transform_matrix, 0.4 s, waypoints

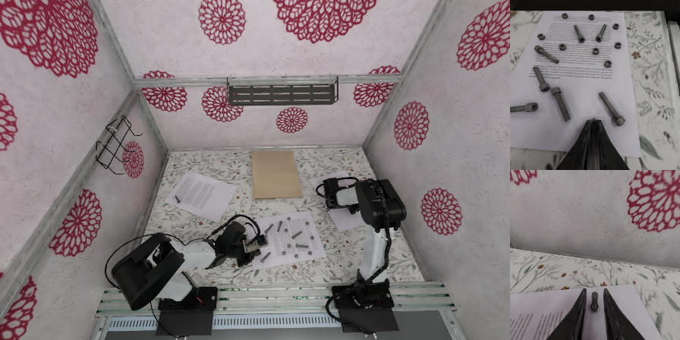R 371 -432 50, 18 -96 -21, -98 -19 0, 24. L 159 60 15, 15 -69 -71, -98 -22 0, 12. Camera -125 61 880, 63 0 -77, -1 -100 -1
right matrix: 0.039 -0.983 0.182 0.371 -0.210 -0.186 -0.960 -0.432 0.977 -0.001 -0.214 0.050; gripper: 0.024
left matrix: 0.158 -0.976 0.153 0.159 -0.693 -0.220 -0.687 0.060 0.704 0.003 -0.710 0.015; gripper: 0.012

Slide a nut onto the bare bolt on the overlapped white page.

right matrix: 0.200 -0.937 0.285 0.361 -0.304 -0.336 -0.892 -0.390 0.932 0.091 -0.352 0.066; gripper: 0.025
left matrix: 0.285 -0.948 0.138 0.158 -0.727 -0.308 -0.614 0.089 0.625 0.074 -0.777 0.046; gripper: 0.000
